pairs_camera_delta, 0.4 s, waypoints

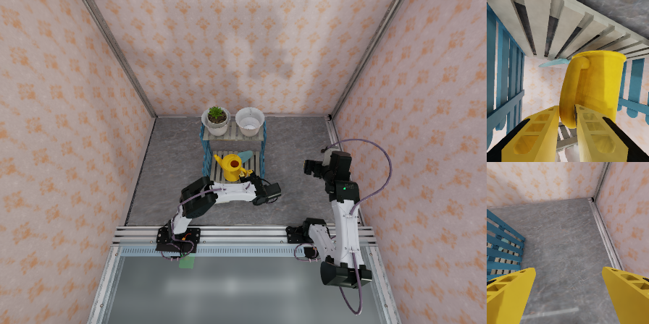R 329 10 837, 8 -32 94, 99 9 -5, 93. L 11 56 963, -29 -56 78, -93 36 -8, 20. Camera 985, -1 -50 -87

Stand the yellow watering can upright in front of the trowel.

R: position x=+0 y=+0 z=+0 grip=+1 | L: position x=-2 y=+11 z=+17 rotation rx=-0.3 ry=+0.8 rz=-1.0 grip=-20
